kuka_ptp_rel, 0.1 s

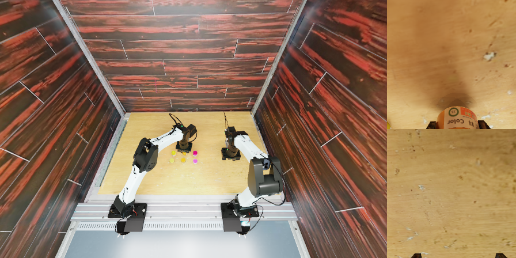R joints 6 91 64 -63 0 7, 269 -276 88, -1 -1 -100, 0 -100 1, 55. L joints -40 137 116 -69 0 -30, 353 6 28, -1 0 -100, -18 -98 0, 32. Camera -112 -56 884, 62 0 -79, 0 -100 0

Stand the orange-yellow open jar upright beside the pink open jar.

R: GRIP(55.7)
L: PTP_REL {A1 0.00, A2 0.04, A3 0.06, A4 -0.05, A5 0.00, A6 0.00}
L: GRIP(18.0)
